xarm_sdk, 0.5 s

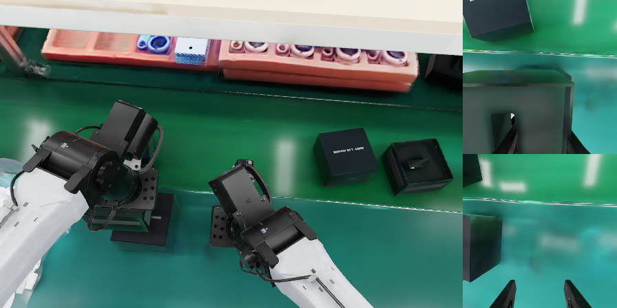R 271 -22 112, 31 27 -91, 9 -96 -25, 51. L 297 150 164, 22 4 -97, 3 -100 -4, 40. Camera 85 -41 769, 45 4 -89, 9 -100 0
right.set_servo_cartesian([271.0, -22.5, 111.7, -164.5, -18.7, 0.3])
right.set_gripper_position(460)
left.set_servo_cartesian([297.4, 149.9, 163.5, -177.9, -12.8, 1.4])
left.set_gripper_position(358)

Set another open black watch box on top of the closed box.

right.set_servo_cartesian([271.2, -22.4, 111.6, -164.6, -18.8, 0.3])
right.set_gripper_position(468)
left.set_servo_cartesian([279.6, 132.5, 161.4, -179.9, -14.3, -0.9])
left.set_gripper_position(308)
